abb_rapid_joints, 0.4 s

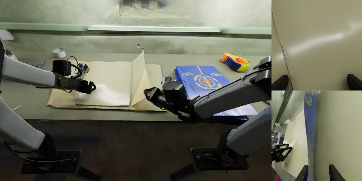R joints 49 91 23 43 12 62, 284 -62 74, 74 53 -41, 4 -65 -76, 35. L joints -1 94 39 5 16 16, 382 279 33, 62 -28 -73, -39 -92 2, 92. Camera -105 11 536, 66 -2 -75, -2 -100 1
T_ROB_R: MoveAbsJ [48.8,91.0,23.2,43.1,12.1,61.9], vmax, fine, tool0;
T_ROB_R: g_MoveTo 35.3;
T_ROB_L: MoveAbsJ [-0.8,93.9,39.3,5.4,15.6,15.5], vmax, fine, tool0;
T_ROB_L: g_MoveTo 91.6;

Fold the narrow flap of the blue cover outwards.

T_ROB_R: MoveAbsJ [47.9,92.6,20.3,50.8,10.4,62.1], vmax, fine, tool0;
T_ROB_R: g_MoveTo 0.0;
T_ROB_L: MoveAbsJ [-0.7,92.7,42.7,-1.3,14.7,17.0], vmax, fine, tool0;
T_ROB_L: g_MoveTo 91.9;
